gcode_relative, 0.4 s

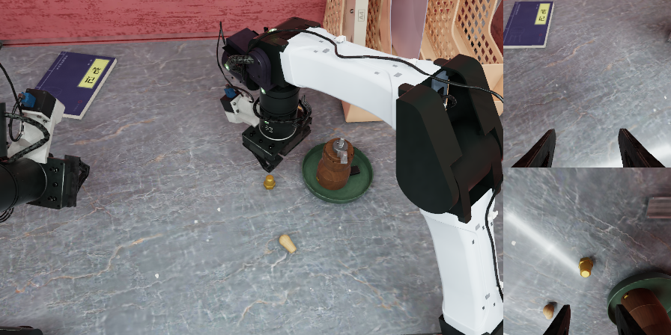R 328 -60 84, 0 -1 -100, 71 -70 1, 41. L 264 261 169, 66 -17 -73, -25 -97 1, 60. Camera -117 4 714, 56 -3 -83, -5 -100 0

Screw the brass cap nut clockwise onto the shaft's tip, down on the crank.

T1 G91 G1 X-1.4 Y5.2 Z-18.0 A0.1 B0.0 C-1.2 S41.1
T2 G91 G1 X0.0 Y0.0 Z0.0 A0.0 B0.0 C0.0 S60.1
